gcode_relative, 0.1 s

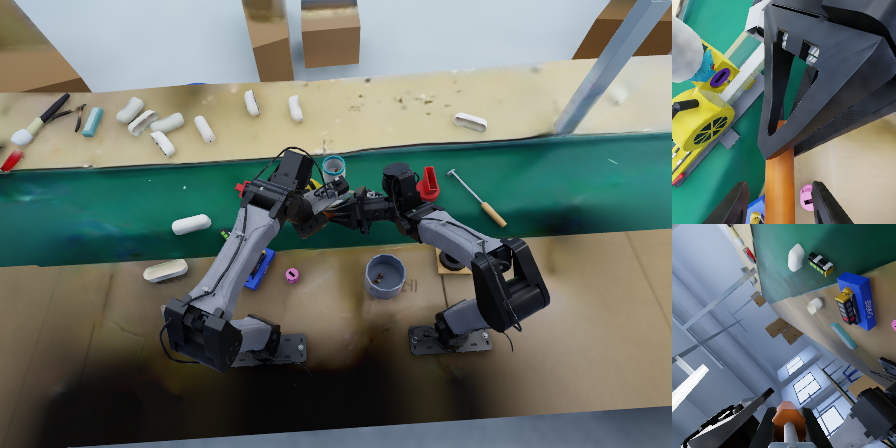R 268 47 196, 12 96 -27, -62 -14 -77, 17. L 252 80 212, 32 -34 -89, -88 -46 -14, 42. Camera -193 49 982, 48 -1 -88, -6 -100 -2

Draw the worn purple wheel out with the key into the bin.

T1 G91 G1 X-0.5 Y0.1 Z0.2 A0.0 B0.0 C0.0 S0.0
T2 G91 G1 X0.0 Y0.0 Z0.0 A0.0 B0.0 C0.0 S42.5
